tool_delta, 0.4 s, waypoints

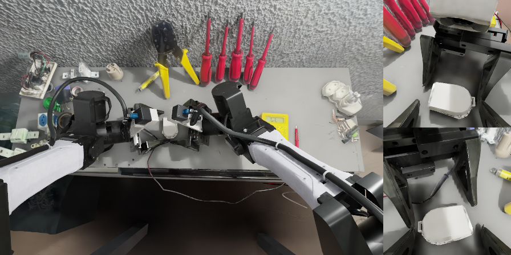R -59 609 150, -87 48 8, 10 1 100, 83. L -96 595 146, 88 43 20, 23 -2 -97, 75. Camera 622, -3 97 23, 100 3 0

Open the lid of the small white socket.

R500500500500500500468 L500500500500500500469
